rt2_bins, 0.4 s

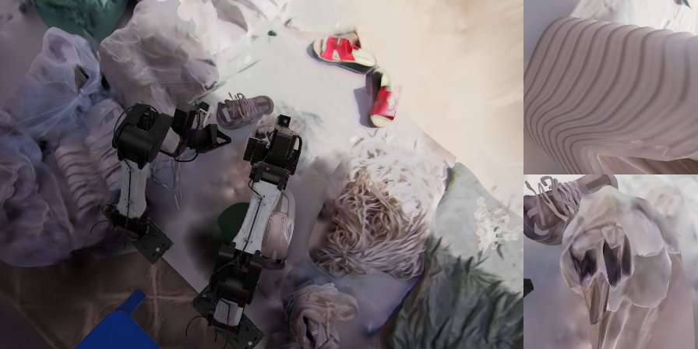R 414 55 346, 33 37 -87, 49 -85 -18, 95. L 372 197 172, 62 -51 -59, 47 -36 80, 0. Camera 178 -137 1647, 13 12 -98, 70 -72 0

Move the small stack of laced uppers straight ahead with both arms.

0 128 128 128 129 128 128 0 128 128 128 128 128 128 255
